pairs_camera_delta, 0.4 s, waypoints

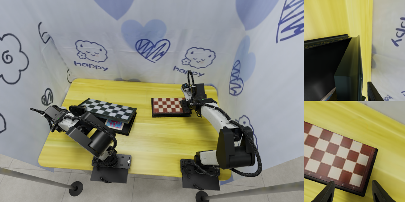R 200 14 933, -15 -2 99, 93 -35 13, 56. L -381 48 892, 10 -35 93, 15 -92 -36, 34. Camera 889, 2 -55 -83

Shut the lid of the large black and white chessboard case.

R: position x=+33 y=-9 z=+27 rotation rx=-22.7 ry=-19.6 rz=+22.9 grip=+7 | L: position x=+0 y=+60 z=+32 rotation rx=+4.4 ry=+3.1 rz=+1.8 grip=-1
